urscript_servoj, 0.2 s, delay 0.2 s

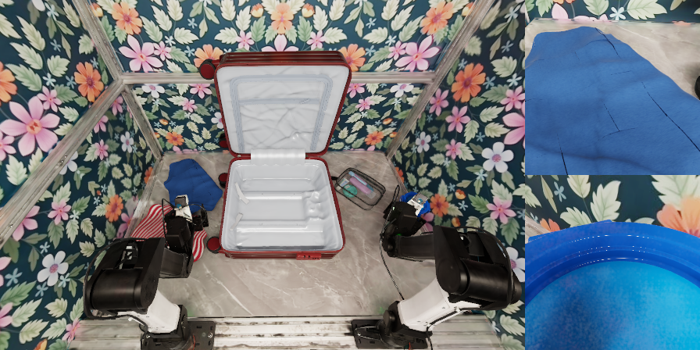R joints -12 97 28 48 34 12, 365 -478 90, 64 -70 -31, -74 -68 1, 69. L joints 1 94 16 64 -9 0, 381 334 88, 95 16 -27, 15 -99 -4, 94. Camera -47 62 805, 63 0 -77, -1 -100 0
servoj([-0.2044, 1.6987, 0.4816, 0.8392, 0.5893, 0.2050]) # right
rq_move(69) # right
servoj([0.0216, 1.6486, 0.2811, 1.1167, -0.1484, 0.0013]) # left
rq_move(0) # left

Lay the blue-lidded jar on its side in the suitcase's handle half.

servoj([-0.2038, 1.7077, 0.4859, 0.8586, 0.5594, 0.1905]) # right
rq_move(121) # right
